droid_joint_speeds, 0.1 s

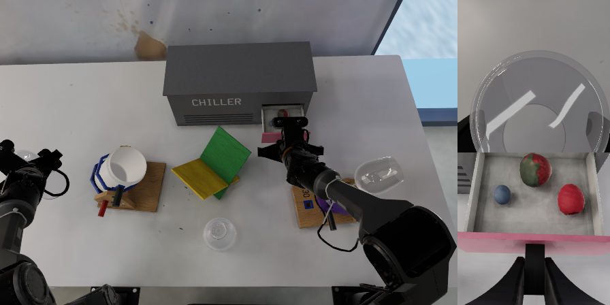R joints 34 103 -57 -58 21 81, 405 -142 89, 65 1 -76, 1 -100 0, 14. L joints 27 83 -44 43 19 -58, 307 507 150, 46 52 -72, 74 -67 0, 83. Camera 6 -18 852, 44 4 -90, 1 -100 -4

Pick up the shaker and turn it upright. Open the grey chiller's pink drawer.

[0.01, 0.00, 0.00, -0.03, 0.00, 0.01, 0.90, -0.04, -0.01, -0.04, 0.02, 0.01, -0.04, 0.27]
